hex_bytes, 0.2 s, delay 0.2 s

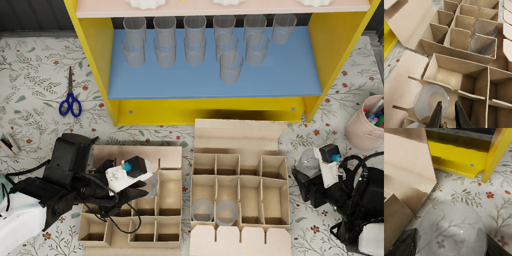R 280 837 325, -37 48 80, 91 0 42, 72. L -109 776 251, 74 64 20, 26 -1 -96, 15. Camera 869, 0 89 46, 100 0 0

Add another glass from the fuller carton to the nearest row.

80080080080080080034A7DE80D8317E58007F4D86
